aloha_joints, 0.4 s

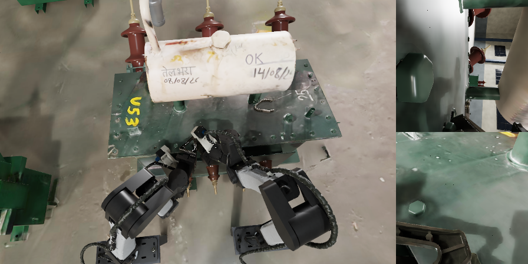R joints 19 96 30 32 -27 -13, 339 -30 14, 54 68 -49, 75 -65 -7, 18. L joints -46 118 24 84 -22 -95, 334 -19 18, 91 -39 -16, 16 -5 99, 76. Camera 58 -22 803, 38 -2 -92, -10 -100 -1
[-0.797, 2.061, 0.415, 1.466, -0.386, -1.653, 0.82, 0.338, 1.672, 0.519, 0.562, -0.478, -0.223, 0.19]

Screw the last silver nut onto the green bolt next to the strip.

[-0.798, 2.042, 0.413, 1.481, -0.388, -1.644, 0.81, 0.339, 1.667, 0.518, 0.558, -0.469, -0.219, 0.32]
